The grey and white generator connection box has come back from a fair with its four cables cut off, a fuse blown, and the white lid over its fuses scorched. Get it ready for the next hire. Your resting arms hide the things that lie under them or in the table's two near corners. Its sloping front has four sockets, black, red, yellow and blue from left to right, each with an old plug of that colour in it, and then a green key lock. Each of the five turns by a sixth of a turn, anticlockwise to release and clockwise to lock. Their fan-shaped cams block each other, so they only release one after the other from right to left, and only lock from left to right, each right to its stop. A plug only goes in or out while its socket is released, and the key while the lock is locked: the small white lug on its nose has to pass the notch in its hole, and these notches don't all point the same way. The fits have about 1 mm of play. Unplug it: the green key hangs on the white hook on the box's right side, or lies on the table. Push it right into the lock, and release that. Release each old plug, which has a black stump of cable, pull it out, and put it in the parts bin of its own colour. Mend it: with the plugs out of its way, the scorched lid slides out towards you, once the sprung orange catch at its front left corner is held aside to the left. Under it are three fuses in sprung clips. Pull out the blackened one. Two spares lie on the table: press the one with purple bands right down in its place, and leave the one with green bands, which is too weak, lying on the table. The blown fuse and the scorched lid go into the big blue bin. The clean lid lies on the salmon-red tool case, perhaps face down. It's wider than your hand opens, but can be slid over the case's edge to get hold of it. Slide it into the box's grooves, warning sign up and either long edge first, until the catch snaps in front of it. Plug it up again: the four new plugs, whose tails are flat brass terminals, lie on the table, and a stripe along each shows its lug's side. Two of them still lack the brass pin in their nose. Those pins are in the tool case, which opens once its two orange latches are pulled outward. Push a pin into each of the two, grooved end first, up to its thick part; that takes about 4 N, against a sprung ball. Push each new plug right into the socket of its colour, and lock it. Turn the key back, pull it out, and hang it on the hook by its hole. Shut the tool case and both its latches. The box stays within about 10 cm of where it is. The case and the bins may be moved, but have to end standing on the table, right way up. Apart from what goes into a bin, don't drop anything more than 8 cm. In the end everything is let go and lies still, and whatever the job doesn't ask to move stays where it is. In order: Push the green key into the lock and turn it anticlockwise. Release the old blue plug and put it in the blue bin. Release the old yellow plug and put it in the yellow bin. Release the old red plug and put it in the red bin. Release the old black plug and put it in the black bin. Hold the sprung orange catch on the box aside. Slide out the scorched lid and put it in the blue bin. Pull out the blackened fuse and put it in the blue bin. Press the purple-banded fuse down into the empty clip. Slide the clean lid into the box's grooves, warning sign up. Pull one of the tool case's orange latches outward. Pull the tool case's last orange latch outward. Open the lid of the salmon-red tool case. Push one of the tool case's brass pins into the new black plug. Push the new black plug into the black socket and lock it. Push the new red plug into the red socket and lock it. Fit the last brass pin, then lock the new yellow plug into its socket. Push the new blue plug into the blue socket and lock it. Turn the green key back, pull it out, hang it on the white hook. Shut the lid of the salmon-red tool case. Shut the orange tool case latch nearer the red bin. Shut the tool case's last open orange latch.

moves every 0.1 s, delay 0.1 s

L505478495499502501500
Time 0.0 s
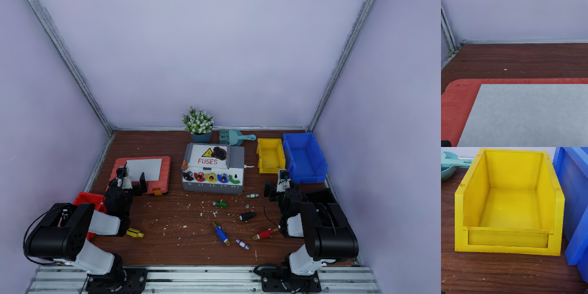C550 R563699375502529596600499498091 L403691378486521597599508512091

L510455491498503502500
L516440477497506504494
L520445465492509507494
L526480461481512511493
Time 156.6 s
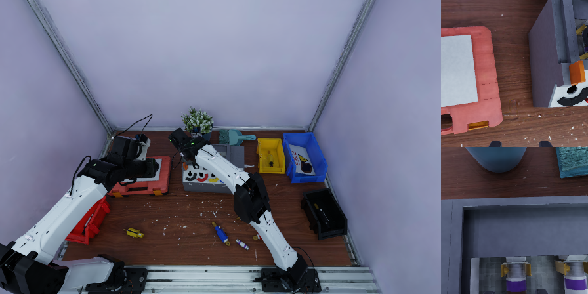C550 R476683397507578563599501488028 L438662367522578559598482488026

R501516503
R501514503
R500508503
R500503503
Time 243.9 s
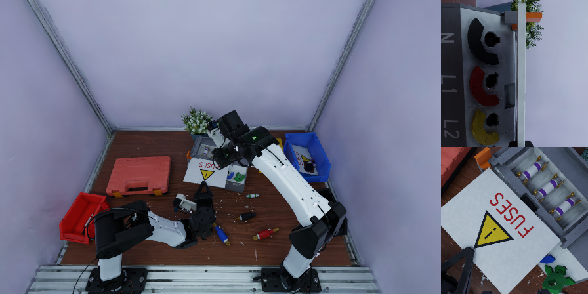C550 R499647367468582547583500556031 L483681361495504600501400504004

L507507508
L508508509
L509509509499503502497
L509509508499503502497
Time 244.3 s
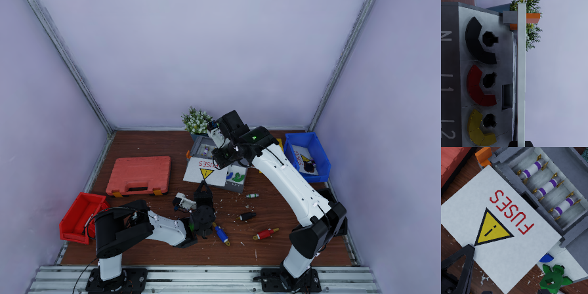C550 R499647367468582547583500556031 L482681362494504600500400504004

L510510506499504502497
L510510505499504502497
L510510505499504503497
L510510505499504503497
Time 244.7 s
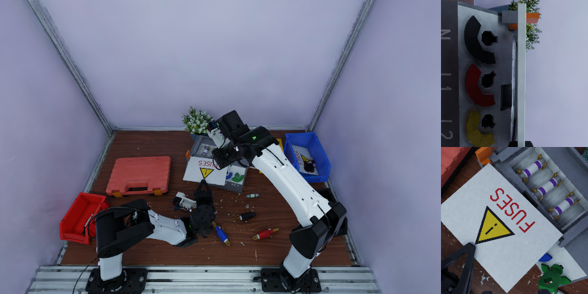C550 R499647367468582547583500556031 L482680363494503600500400503004

L510510505499504503497
L509510504499504502497
L508508502499504503497
L507508501498504503497
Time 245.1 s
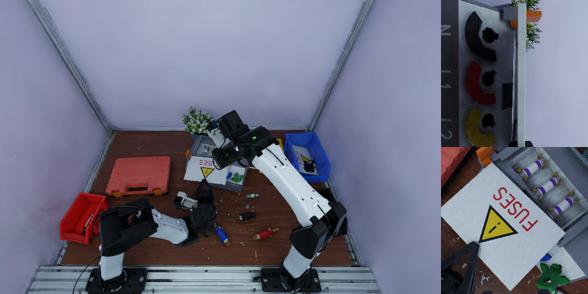C550 R499647367468582547583500556031 L483681364494503600499400502004

L505507499498503504497
L503507498498502504497
L502507498498502504497
L502507498498502504497
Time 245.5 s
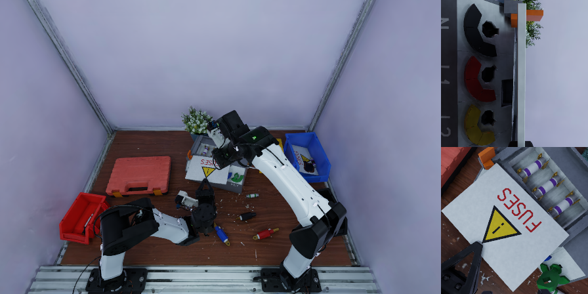C550 R499647367468582547583500556031 L484681365496502600498400502004

L502507498498501504497
L501506498498501504497
L501506498498501504497
L501506498498501503497
L501505498498501503497
L501505498499501503497
L500505498499501503497
L500504499499501503497
L500504499499501503497
L499504499499500503497
L500504499499501503497
L499504500499500503497
L499503495
L499501491499501502497
L497500488
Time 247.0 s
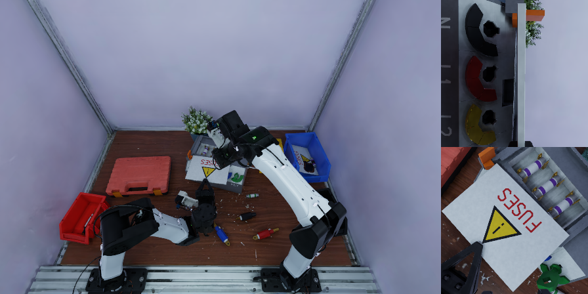C550 R499647367468582547583500556031 L484681364496503600498400503004

L496499485
L497499488
L497498489
L497498490500499501497
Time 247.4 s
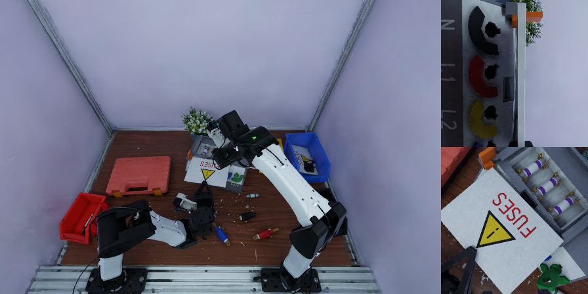C550 R499647367468582547583500556031 L483681362497503600499400503004

L497497489
L497496489
L497496489500499500497
L497495489
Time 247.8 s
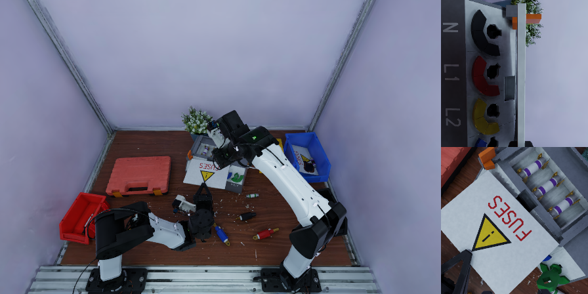C550 R499647367468582547583500556031 L482683359497504600503400504004

L499484495503498492497
L499481499504498490497
L499480501504497490497
L499481501504498489497
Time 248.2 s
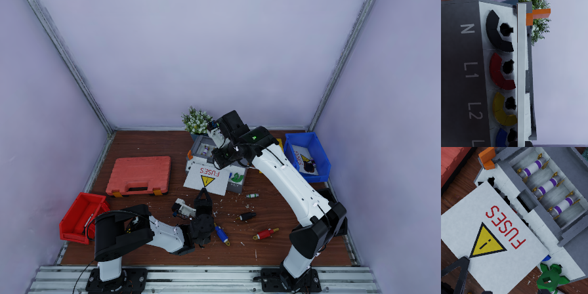C550 R499647367468582547583500556031 L483685356499506600509401506004

L499481501504498489497
L499481501504498489497
L499481501504498490497
L499481501504498490497
L500482501504498489497
L500483501504498490497
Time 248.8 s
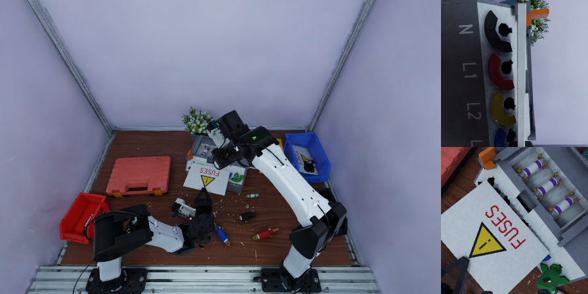C550 R499647367468582547583500556031 L482684356499506600509401506004

L500486501503498490497
L501489501503499492497
L502492501502499494497
L502495501501500496497
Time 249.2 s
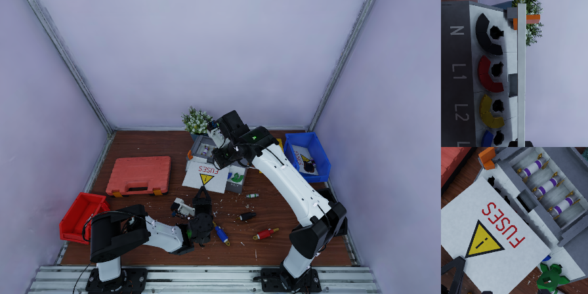C550 R499647367468582547583500556031 L482681356497504600503400504004

L502498501
hold
hold
hold
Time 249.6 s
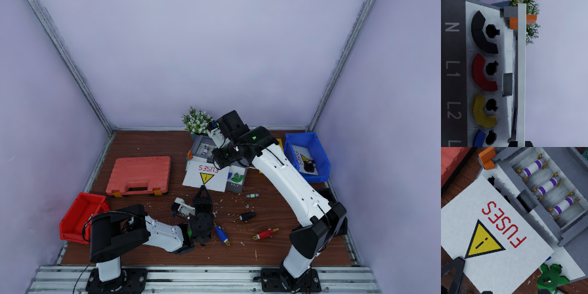C550 R499647367468582547583500556031 L482680356497503600500400503004

hold
hold
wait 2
L499502503500502501497
L497502505500503501497
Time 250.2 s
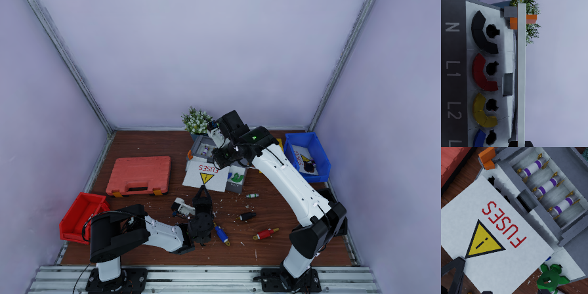C550 R499647367468582547583500556031 L482680356497503600500400503004

L495502507499504501497
L494503506499505502497
L494504504499506503497
L495507504499507504497
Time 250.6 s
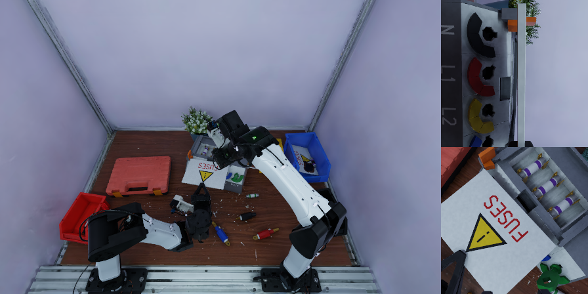C550 R499647367468582547583500556031 L481680359499504600499400504004

L496507504499507504497
L496505504499507503497
L497503502500506502497
L498502500500504502497
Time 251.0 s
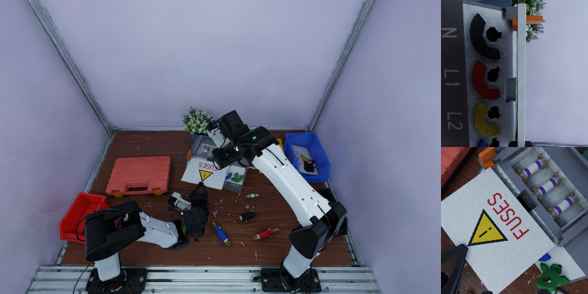C550 R499647367468582547583500556031 L480681361504505600501400505004

L498503499
L498503499
L498503499
L497503499
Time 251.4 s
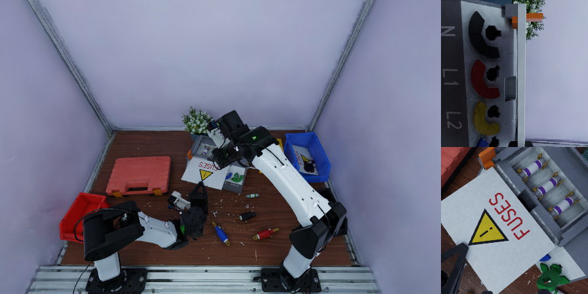C550 R499647367468582547583500556031 L480681361506505600501400505004

L498502499
L498501499
hold
hold
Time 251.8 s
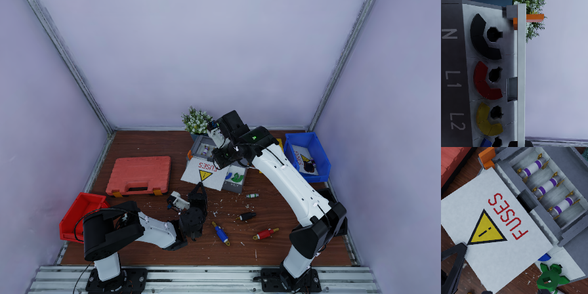C550 R499647367468582547583500556031 L479682361507505600503400505004

hold
hold
L499500501
L499500502500499499497
L498500503
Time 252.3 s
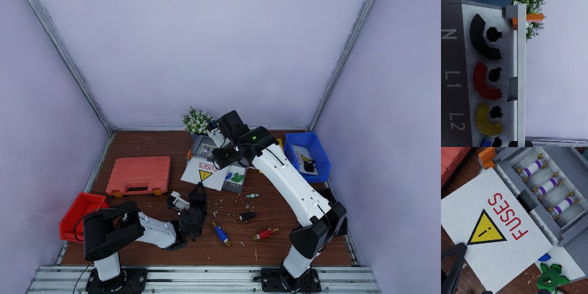C550 R499647367468582547583500556031 L479681361507505600503400505004

L498500503500498499497
L497500504
L497500505500497499497
L497500505500497499497
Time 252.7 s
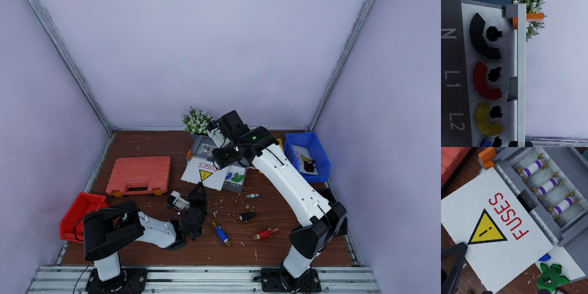C550 R499647367468582547583500556031 L479681361508505600503400505004

L497500505501497499497
L497500504501497499497
L497500504500497499497
L497502504500496500497
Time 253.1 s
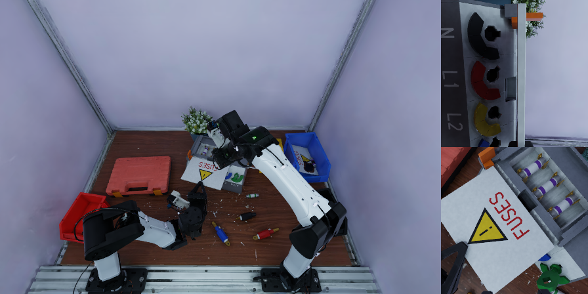C550 R499647367468582547583500556031 L479681361508505600502400505004

L496502504500496500497
L497502504500496500497
L497502503500497500497
L497502502
L497502501
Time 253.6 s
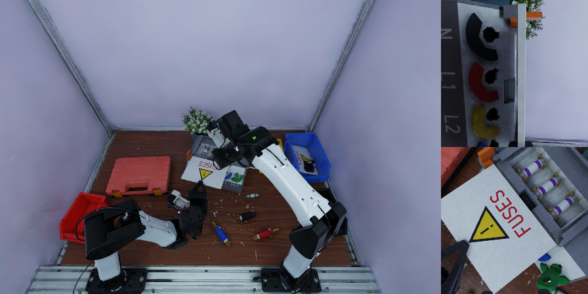C550 R499647367468582547583500556031 L480681362507504600502400504004

L497502500
L497502500
L497502499
L497502499
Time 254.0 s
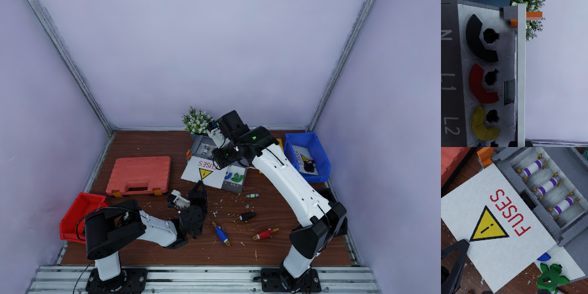C550 R499647367468582547583500556031 L479681362506504600501400504004

L497502499
L498502499
L498502499
L498501499
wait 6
L500501501
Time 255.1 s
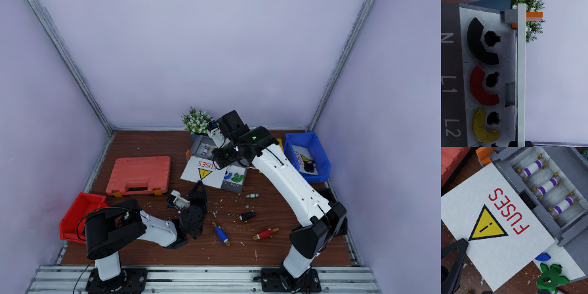C550 R499647367468582547583500556031 L479681362505504600501400504004

L502501503
L503501505
L503501507501500501497
L504502507
L504502507
L504500507
L504499507
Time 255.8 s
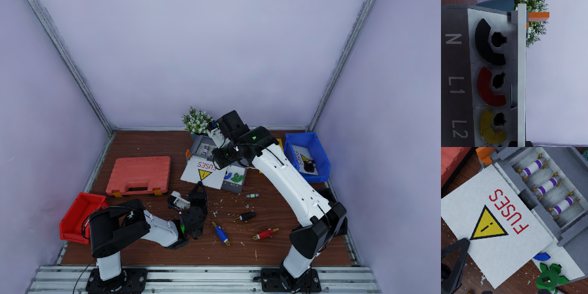C550 R499647367468582547583500556031 L479683362504504600502400504004

L504498508
L505498510
L505498511
L505498512
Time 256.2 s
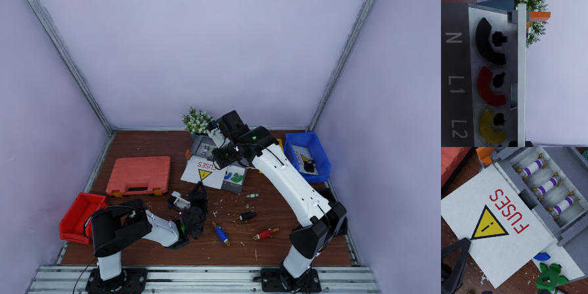C550 R499647367468582547583500556031 L479683363504504600501400504004

L500500500500500500497
L500500500
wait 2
L499499500
L499498499
L498497498499502502497
L497496498499502502497
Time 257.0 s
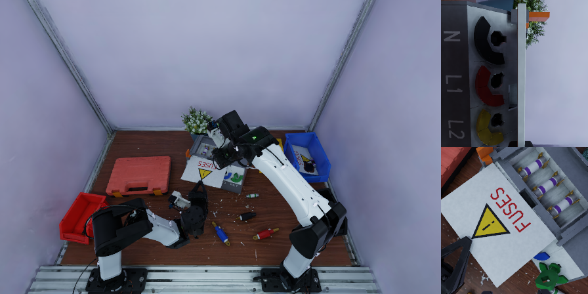C550 R499647367468582547583500556031 L479683363504503600500400503004

L497495497499503502497
L498493498500503502497
L500492499
L501492501
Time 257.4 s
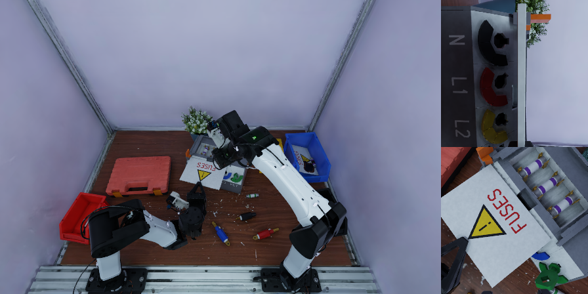C550 R499647367468582547583500556031 L478684362505505600502400505004

L503490501
L504490501
L504490501
L504491501
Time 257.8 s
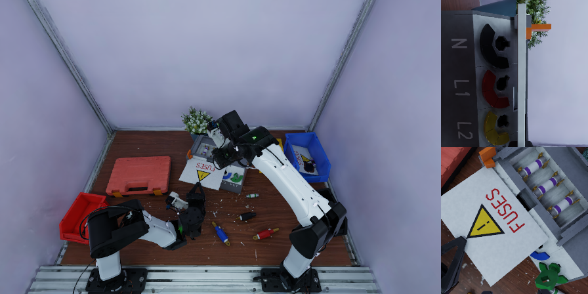C550 R499647367468582547583500556031 L477684362505505600503400505004

L504492502
L504492502
L504492501
L504492501
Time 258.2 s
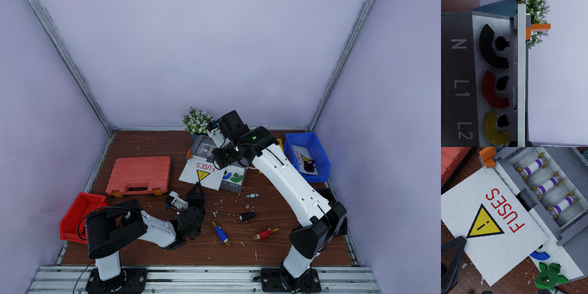C550 R499647367468582547583500556031 L477684362505506600504400505004

L504493501
L504493501
L504493500
L503494497
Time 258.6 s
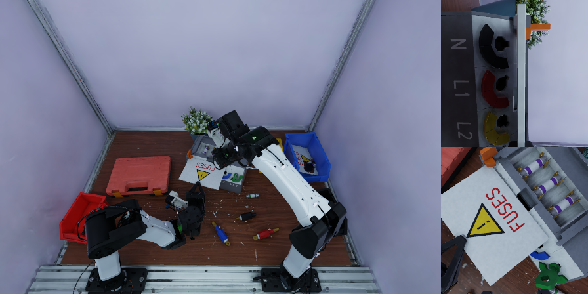C550 R499647367468582547583500556031 L477683362505506600504400505004

L502494494501501499497
L501495493
L500495491500500499497
L498495489
L497495489
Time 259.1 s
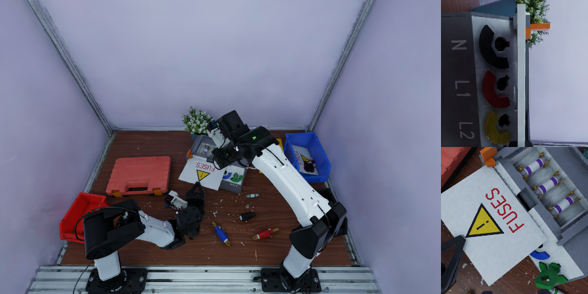C550 R499647367468582547583500556031 L476683362506506600506400506004

L497495491501498497497
L498495493501497496497
L499495494502497496497
L499495494502497496497
